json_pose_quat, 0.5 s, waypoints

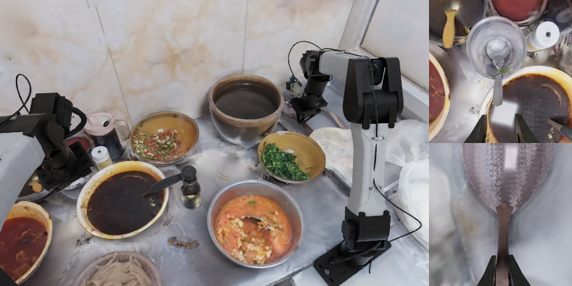R 407 -535 29, 9 -1 -100, -11 -99 0, 15. L 437 167 151, 35 -1 -94, 16 -99 7, 32. Camera -74 84 710, 58 -34 -74, -50 -87 0
{"right": {"position": [0.407, -0.535, 0.029], "rotation": [0.003, 0.997, -0.054, 0.046], "gripper": 0.015}, "left": {"position": [0.437, 0.167, 0.151], "rotation": [0.020, 0.980, 0.083, 0.177], "gripper": 0.032}}

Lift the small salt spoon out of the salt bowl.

{"right": {"position": [0.405, -0.534, 0.059], "rotation": [0.003, 0.997, -0.055, 0.058], "gripper": 0.027}, "left": {"position": [0.443, 0.170, 0.136], "rotation": [0.022, 0.979, 0.083, 0.183]}}
